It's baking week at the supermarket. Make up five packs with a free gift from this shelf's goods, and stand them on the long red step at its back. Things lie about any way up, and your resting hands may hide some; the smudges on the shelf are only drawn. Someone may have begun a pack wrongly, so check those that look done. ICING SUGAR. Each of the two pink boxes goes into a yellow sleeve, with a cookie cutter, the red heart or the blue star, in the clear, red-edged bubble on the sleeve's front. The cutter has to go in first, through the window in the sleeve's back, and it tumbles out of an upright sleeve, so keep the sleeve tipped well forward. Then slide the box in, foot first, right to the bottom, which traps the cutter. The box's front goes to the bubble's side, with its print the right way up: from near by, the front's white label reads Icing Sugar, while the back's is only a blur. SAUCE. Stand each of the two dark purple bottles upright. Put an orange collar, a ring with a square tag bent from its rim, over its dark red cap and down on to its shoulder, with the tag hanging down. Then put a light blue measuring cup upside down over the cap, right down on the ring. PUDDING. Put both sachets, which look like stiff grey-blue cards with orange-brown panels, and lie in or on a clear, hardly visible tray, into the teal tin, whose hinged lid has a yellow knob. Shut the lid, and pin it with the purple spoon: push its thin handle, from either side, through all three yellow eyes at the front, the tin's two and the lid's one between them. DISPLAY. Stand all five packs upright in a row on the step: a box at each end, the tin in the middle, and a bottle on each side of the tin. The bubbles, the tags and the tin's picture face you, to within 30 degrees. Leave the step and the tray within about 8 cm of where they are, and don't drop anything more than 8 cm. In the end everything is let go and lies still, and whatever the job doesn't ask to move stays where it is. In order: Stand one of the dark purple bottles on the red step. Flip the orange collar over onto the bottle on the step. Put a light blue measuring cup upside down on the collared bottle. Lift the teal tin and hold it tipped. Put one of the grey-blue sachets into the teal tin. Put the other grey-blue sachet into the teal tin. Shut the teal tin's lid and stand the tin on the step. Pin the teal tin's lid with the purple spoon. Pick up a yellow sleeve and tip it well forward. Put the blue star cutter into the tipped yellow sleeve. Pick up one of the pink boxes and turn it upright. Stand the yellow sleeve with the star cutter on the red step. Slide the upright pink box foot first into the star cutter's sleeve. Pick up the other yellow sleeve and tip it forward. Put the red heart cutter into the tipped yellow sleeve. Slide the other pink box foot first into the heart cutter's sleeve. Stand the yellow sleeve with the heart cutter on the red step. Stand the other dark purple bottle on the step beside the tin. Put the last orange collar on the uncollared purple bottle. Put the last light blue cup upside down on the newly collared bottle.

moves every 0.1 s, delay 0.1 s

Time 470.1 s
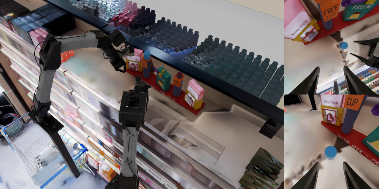C549 R494745464491550586599499511059 L474720481536592514543496410058

R496503503
R496503503
R496503502
R497502501
R498500501
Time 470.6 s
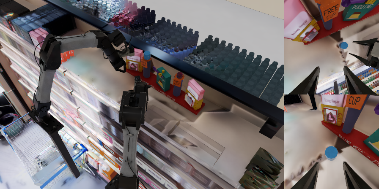C549 R494746465490550586599499513059 L474720481536592514543496410058

hold
hold
hold
hold
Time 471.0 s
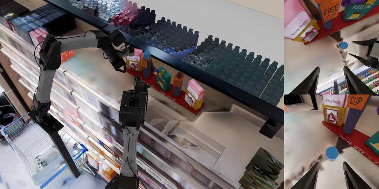C549 R493746465489550586599499513059 L474720481536592514543496410059

hold
R501503503
R501504506
R500508512
R500508514
R499507512
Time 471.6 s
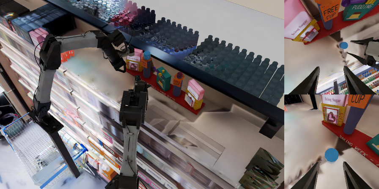C549 R493748469489550586599499514059 L474720481536592514543496410059

R499505510
R499504509
R500504509
R500504508
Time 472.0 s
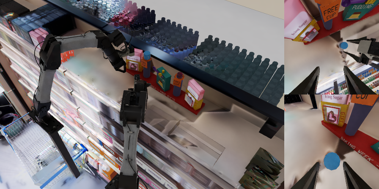C549 R493750472488550586599499514059 L474720481536592514543496410059

R501504506
R501504506
R501504506
R501504504
